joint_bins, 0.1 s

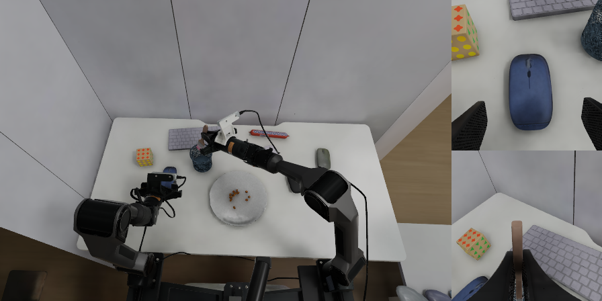R joints 41 119 -83 -40 -14 48, 426 125 221, 57 74 -37, 71 -66 -24, 5. L joints -7 90 -9 -9 -38 4, 292 283 87, 75 -2 -66, -4 -100 -1, 79. Camera -109 46 1029, 50 1 -86, 2 -100 0

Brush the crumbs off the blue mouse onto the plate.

128 128 128 128 128 128 0 127 124 129 125 132 130 205
